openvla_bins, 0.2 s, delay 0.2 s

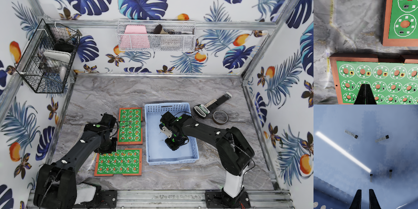R 91 217 986, -6 58 81, 77 -49 40, 12. L -235 223 932, -5 49 87, 100 0 6, 2. Camera 981, 2 -55 -84

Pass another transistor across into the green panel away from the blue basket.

129 130 130 128 128 128 33 128 130 130 127 127 129 0
